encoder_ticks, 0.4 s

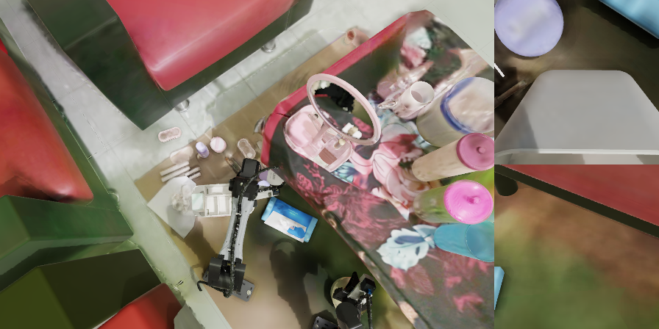R joints 48 43 42 -42 39 30, 229 -133 226, 85 1 -53, 1 -100 1, 0. L joints 13 102 88 -74 3 74, 332 298 144, 5 -5 -100, -87 -49 -2, 43. Camera 214 249 1222, 20 9 -97, 42 -91 0
2594,2540,2530,1574,2491,2386,0,2199,3213,3055,1208,2088,2892,43

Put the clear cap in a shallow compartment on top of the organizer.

2594,2540,2530,1574,2491,2386,0,2289,3273,3191,1245,2293,2784,57
